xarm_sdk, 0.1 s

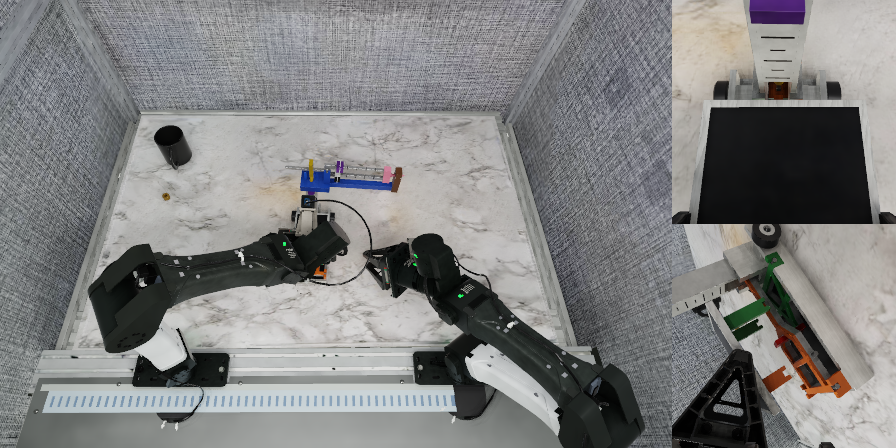R 208 -105 125, 51 68 -52, -55 -21 -81, 27. L 276 26 106, 71 -6 -70, -6 -100 2, 79. Camera -144 -15 923, 48 -2 -87, -1 -100 2
right.set_servo_cartesian([207.8, -105.5, 124.9, -122.8, 15.7, -46.7])
right.set_gripper_position(253)
left.set_servo_cartesian([275.9, 25.9, 106.4, 178.4, -45.4, -2.4])
left.set_gripper_position(732)

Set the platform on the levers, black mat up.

right.set_servo_cartesian([207.8, -105.5, 125.0, -122.8, 15.7, -46.7])
right.set_gripper_position(256)
left.set_servo_cartesian([275.0, 30.0, 103.4, 180.6, -45.0, -3.8])
left.set_gripper_position(356)
